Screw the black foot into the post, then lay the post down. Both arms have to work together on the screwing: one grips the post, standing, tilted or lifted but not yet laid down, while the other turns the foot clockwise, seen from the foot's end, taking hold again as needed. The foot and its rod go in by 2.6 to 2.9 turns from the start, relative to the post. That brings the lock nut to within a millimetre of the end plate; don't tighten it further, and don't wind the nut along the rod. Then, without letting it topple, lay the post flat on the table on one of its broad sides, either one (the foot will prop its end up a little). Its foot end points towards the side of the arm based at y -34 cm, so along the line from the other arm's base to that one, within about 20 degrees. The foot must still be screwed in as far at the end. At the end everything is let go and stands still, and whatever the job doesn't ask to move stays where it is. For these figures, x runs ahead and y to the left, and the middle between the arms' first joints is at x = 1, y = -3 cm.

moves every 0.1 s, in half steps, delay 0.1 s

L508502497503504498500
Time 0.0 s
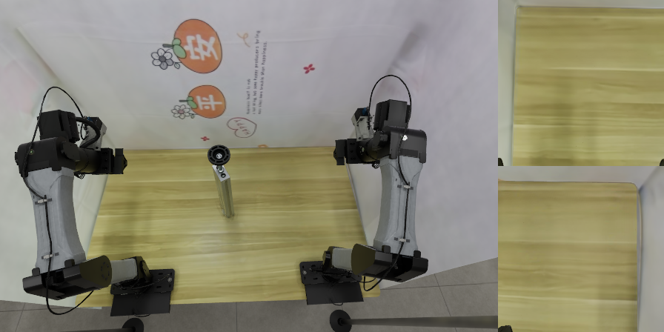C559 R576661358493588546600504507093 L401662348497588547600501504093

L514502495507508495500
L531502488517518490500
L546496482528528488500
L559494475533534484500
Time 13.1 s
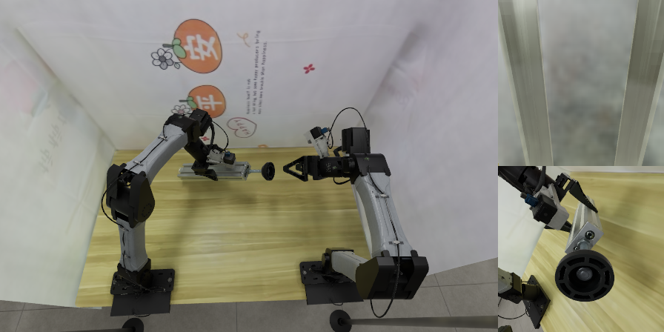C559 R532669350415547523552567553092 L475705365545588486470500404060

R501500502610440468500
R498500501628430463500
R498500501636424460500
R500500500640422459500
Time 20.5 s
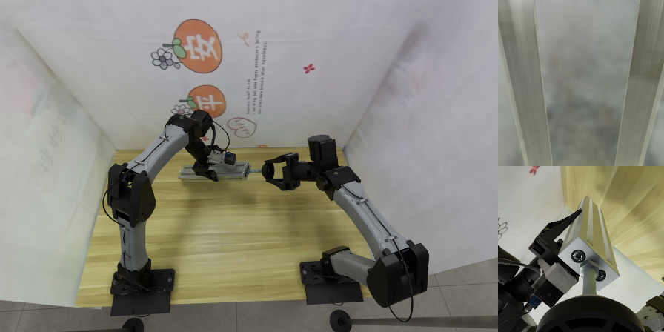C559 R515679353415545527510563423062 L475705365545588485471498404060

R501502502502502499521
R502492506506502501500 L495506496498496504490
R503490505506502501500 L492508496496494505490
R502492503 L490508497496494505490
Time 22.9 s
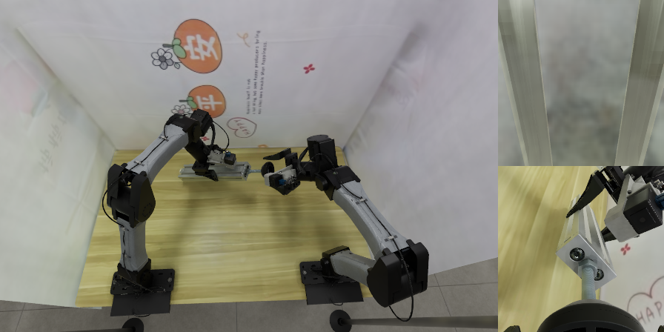C559 R515679354417549527477427564083 L475705365545588485470499405060

R501504494520486493500
R501504494508494497500
R501504494
R501504494
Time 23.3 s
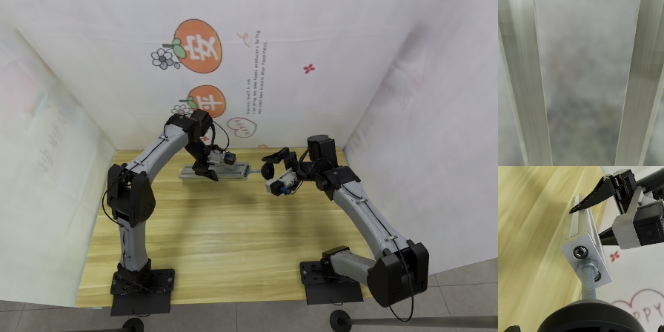C559 R515679354417549527472422555083 L475705365545588485470499405060

R501504494
R499504496
R500506497
R500506497
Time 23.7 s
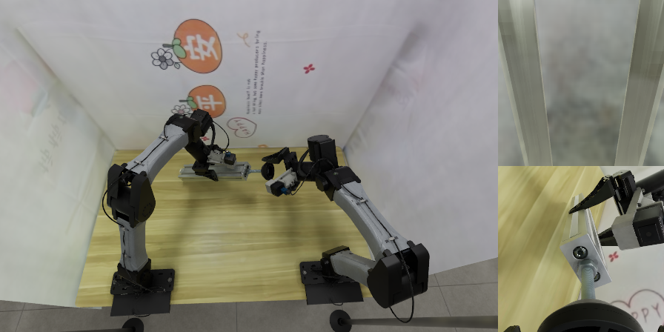C559 R515679354417549527471421555083 L475705365545588485470499405060

R500504497
hold
hold
hold
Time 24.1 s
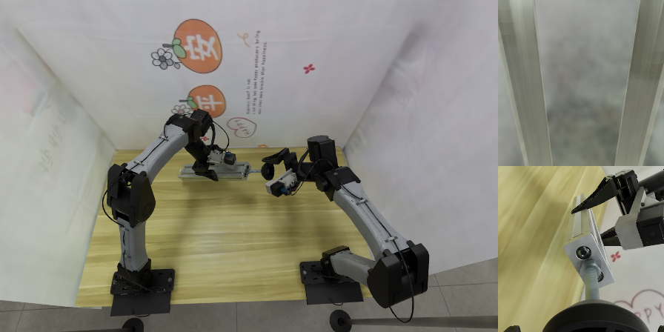C559 R515680354417549527471422555083 L475705365545588485470499405060

R497496500498500501460
R497494500498498501460
R498494501473514510460
R498494501447528518460
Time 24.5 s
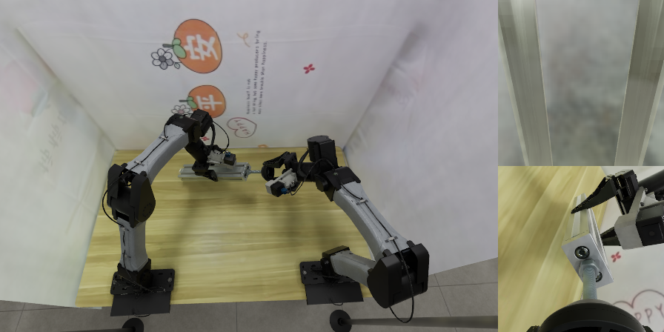C559 R515680353417549527473423558059 L475705365545588485470499405060

R498494501412548528460
R497494502388562536460
R498494504371572543490
R499492506362576544490
